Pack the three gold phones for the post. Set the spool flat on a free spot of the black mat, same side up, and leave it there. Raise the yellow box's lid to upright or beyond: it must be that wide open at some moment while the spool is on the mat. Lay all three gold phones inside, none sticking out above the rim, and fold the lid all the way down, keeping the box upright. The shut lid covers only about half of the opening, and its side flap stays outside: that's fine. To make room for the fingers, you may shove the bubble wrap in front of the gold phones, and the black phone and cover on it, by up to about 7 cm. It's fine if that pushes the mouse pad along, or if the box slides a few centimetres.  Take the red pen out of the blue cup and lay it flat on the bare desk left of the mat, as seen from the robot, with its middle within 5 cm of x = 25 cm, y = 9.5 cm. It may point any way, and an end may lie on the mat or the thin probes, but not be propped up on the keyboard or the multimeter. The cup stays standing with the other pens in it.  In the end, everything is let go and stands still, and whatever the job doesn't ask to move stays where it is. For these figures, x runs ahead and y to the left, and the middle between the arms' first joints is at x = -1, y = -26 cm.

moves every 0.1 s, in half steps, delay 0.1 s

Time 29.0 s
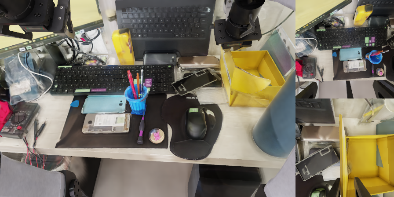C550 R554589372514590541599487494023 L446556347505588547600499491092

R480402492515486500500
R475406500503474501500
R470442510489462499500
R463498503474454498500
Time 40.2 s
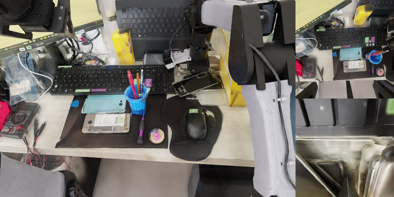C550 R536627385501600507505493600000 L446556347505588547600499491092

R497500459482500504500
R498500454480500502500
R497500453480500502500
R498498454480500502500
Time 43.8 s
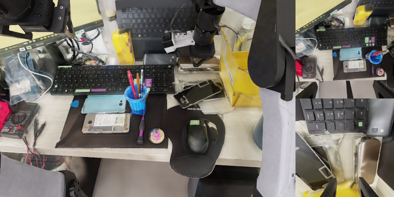C550 R534608381493598520505481598041 L446556347505588547600499491092

R543438562549498482529
R528436560539498485510
R519448553528500489500
R517462545518500490500
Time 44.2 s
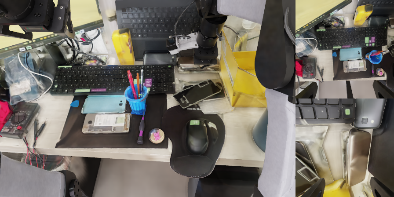C550 R538609387497594533503467594073 L446556347505588547600499491092

R515466535514500491500
R516476531510500491500
R516486524506502492500
R516492524505502490500
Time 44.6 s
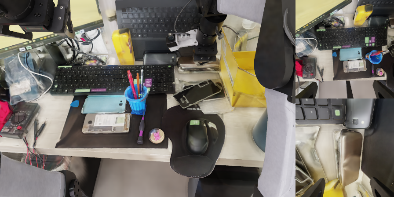C550 R537609390497593537503463593073 L446556347505588547600499491092

R516492524505502490500
R517490526506502492500
R515490527506502492500
R516484524506502492500
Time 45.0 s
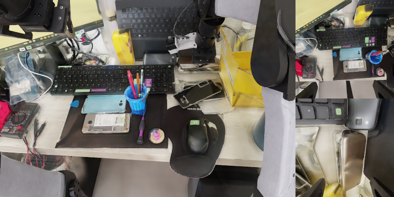C550 R537612391498594535503465594073 L446556347505588547600499491092

R516478522506502492500
R517474520508502491500
R516472518508502491500
R518474515506502492500
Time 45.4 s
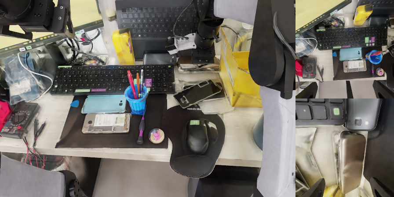C550 R537613392498594535503465594073 L446556347505588547600499491092

R518474515506502492500
R514478512504502492500
R511490503500500494500
R509502495
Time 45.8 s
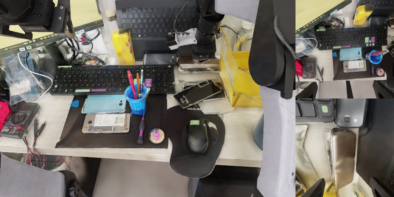C550 R538609395500592539503461592073 L446556347505588547600499491092

R503506491
R501506491
R500504494
R499500496
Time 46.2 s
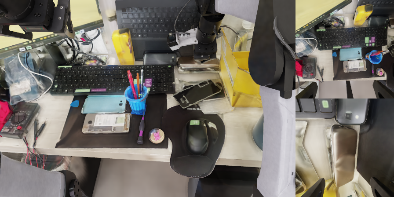C550 R539609394501592538502462592073 L446556347505588547600499491092

hold
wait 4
R502524508499504503500
R506544511497506503500
R508552512494508502500
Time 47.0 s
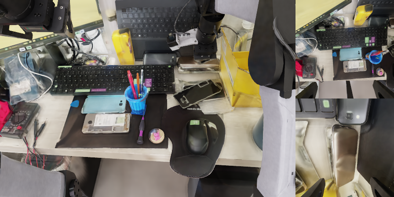C550 R539611394502593537502463593073 L446556347505588547600499491092

R505550515499506503500
R500536521503506503500
R496524527508506504500
R495516525508504504500
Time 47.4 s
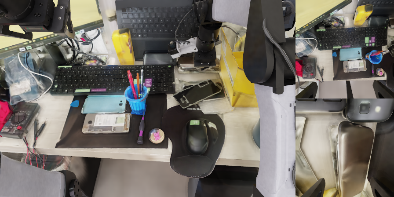C550 R541619394503595532503468595073 L446556347505588547600499491092

R496516520508504504500
R496512520508504504500
R497514518508504504500
R497518516505504503500
